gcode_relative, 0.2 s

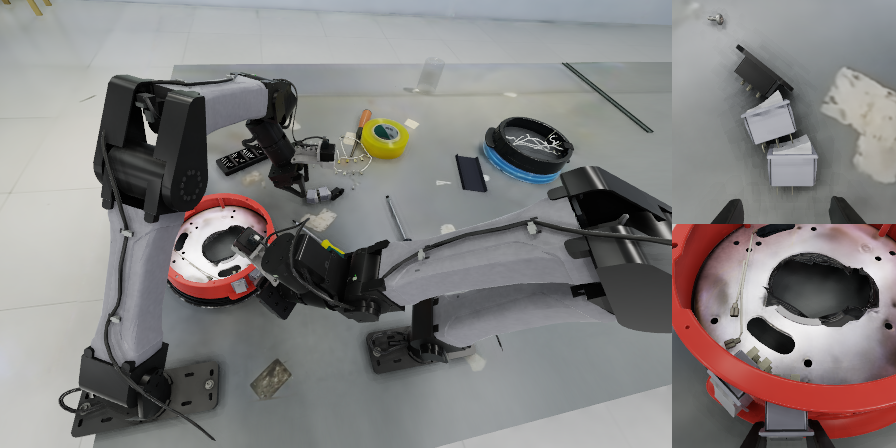R 152 46 61, 48 57 -67, 77 -64 1, 25. L 388 -58 44, -13 -44 -89, -96 27 0, 50. Camera -80 1 555, 55 -18 -81, -19 -98 9

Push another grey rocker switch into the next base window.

T1 G91 G1 X-0.2 Y-0.4 Z-0.5 A0.0 B0.2 C-0.2 S39.7
T2 G91 G1 X-1.3 Y-5.1 Z-8.7 A0.0 B0.0 C0.0 S50.0
